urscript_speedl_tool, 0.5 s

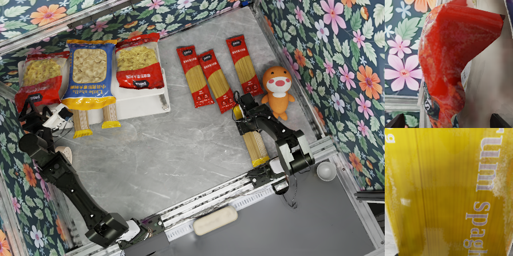R 245 1510 294, 0 100 -1, 95 1 33, 72. L -518 1127 289, -31 19 93, 30 95 -10, 80. Camera 1524, 0 98 19, 100 0 0

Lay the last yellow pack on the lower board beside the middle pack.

speedl(in_tool([-0.017, -0.074, -0.028, 0.06, -0.17, 0.61]), a=5) # right
rq_move(114) # right
speedl(in_tool([0.022, 0.029, -0.110, -0.08, 0.01, -0.04]), a=5) # left
rq_move(40) # left
